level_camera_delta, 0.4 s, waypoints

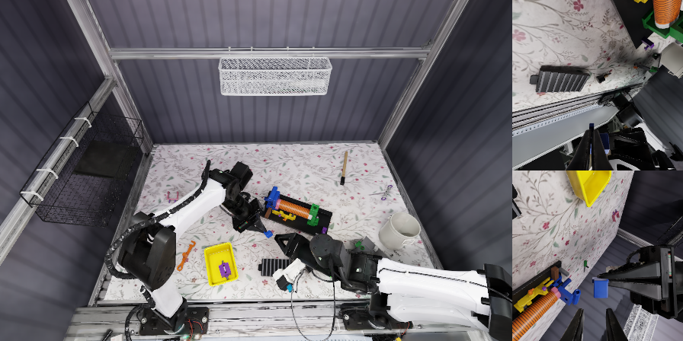R 74 705 306, -68 43 59, -55 -84 -3, 24. L 21 719 347, 62 74 -26, 77 -51 39, 4. Camera 872, 0 78 63, 100 0 0

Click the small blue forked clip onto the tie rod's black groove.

R506512512500500504500 L505515515500500505496
